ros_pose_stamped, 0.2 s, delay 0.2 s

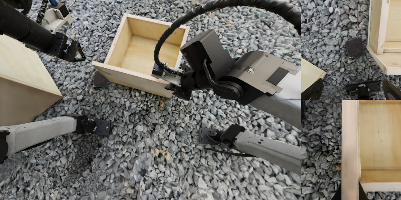R 180 -44 154, 12 53 -84, 98 -22 0, 15. L 251 303 221, 18 -1 -98, -23 -97 -3, 93. Camera 41 -7 557, 19 6 -98, 8 -100 -5
right_pose: {position: {x: 0.1798, y: -0.0443, z: 0.1535}, orientation: {x: -0.748, y: -0.600, z: -0.221, w: 0.179}}
right_gripper: {position: 0.0147}
left_pose: {position: {x: 0.2507, y: 0.3031, z: 0.2210}, orientation: {x: -0.989, y: 0.118, z: -0.093, w: 0.005}}
left_gripper: {position: 0.0932}

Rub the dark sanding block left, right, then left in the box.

right_pose: {position: {x: 0.1731, y: -0.0723, z: 0.1489}, orientation: {x: -0.759, y: -0.598, z: -0.202, w: 0.160}}
right_gripper: {position: 0.0000}
left_pose: {position: {x: 0.2507, y: 0.3031, z: 0.2210}, orientation: {x: -0.989, y: 0.117, z: -0.093, w: 0.005}}
